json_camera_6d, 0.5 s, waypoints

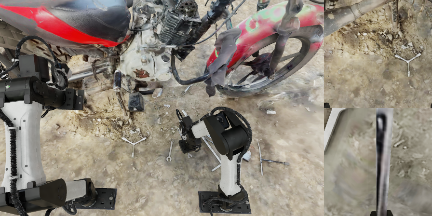R 136 224 1007, -6 50 86, 95 -25 21, 8. L -326 -25 666, 2 6 100, 100 3 -2, 94. Camera 1048, 2 -53 -85
{"right": {"position": [0.136, 0.224, 1.007], "rotation": [-0.321, -0.827, 0.461, 0.945, -0.247, 0.214], "gripper": 0.008}, "left": {"position": [-0.326, -0.025, 0.666], "rotation": [0.035, -0.997, 0.063, 0.999, 0.033, -0.022], "gripper": 0.094}}

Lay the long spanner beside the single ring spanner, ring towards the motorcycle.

{"right": {"position": [-0.004, 0.237, 1.007], "rotation": [0.143, -0.832, 0.536, 0.990, 0.132, -0.059], "gripper": 0.000}, "left": {"position": [-0.326, -0.025, 0.666], "rotation": [0.035, -0.997, 0.062, 0.999, 0.034, -0.022], "gripper": 0.094}}
